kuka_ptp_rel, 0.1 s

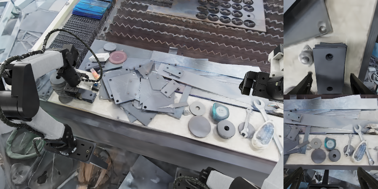R joints -13 78 98 -83 -7 -12, 280 -324 304, 46 1 -89, 1 -100 0, 93. L joints 13 91 53 -55 6 101, 242 318 42, -2 -11 -99, -100 -3 2, 66. Camera -60 -54 753, 45 13 -88, 27 -96 0

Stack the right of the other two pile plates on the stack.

L: PTP_REL {A1 -4.10, A2 -0.29, A3 2.44, A4 -1.82, A5 0.08, A6 -7.02}
L: GRIP(66.4)
